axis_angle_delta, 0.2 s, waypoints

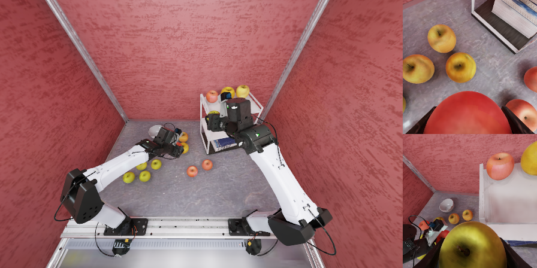R 366 -118 407, 80 40 -45, 32 -92 -24, 63. L 372 78 157, 54 -28 -79, -48 -88 -1, 72. Camera -52 -62 799, 64 -1 -77, 0 -100 1

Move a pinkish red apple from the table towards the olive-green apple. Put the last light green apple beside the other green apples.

right position: -1.9 2.9 -2.1; rotation: -0.20 -0.29 0.93 4.8; gripper: 2.2
left position: 1.3 3.9 -1.5; rotation: 0.10 0.44 0.89 4.5; gripper: 3.2
